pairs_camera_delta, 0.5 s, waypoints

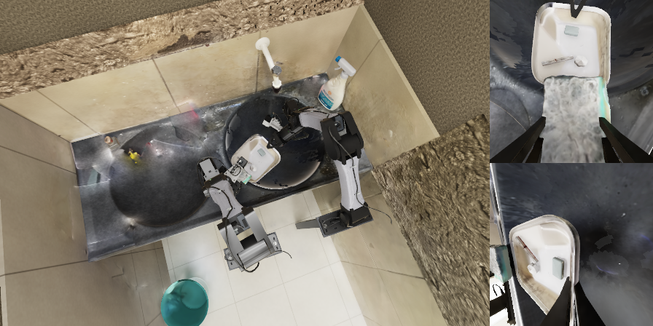R 112 -78 1140, -65 48 59, 52 -29 81, 4. L -46 66 1016, 28 -8 96, 76 62 -17, 66. Camera 1025, 0 -27 -96

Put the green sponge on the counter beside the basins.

R: grip=-4 | L: position x=+10 y=-15 z=-15 rotation rx=+0.8 ry=-0.6 rz=+0.4 grip=-11
